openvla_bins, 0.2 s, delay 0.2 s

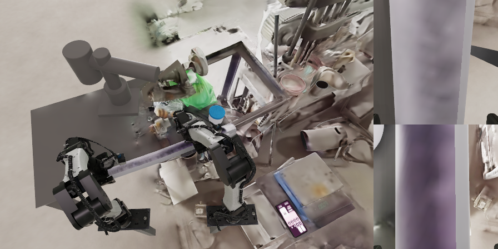R 80 73 1033, 36 17 92, 38 87 -32, 87. L -337 212 946, 26 42 87, 37 78 -49, 86. Camera 967, -1 -50 -86

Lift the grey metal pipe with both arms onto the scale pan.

128 130 131 127 128 128 234 128 130 131 128 128 128 232
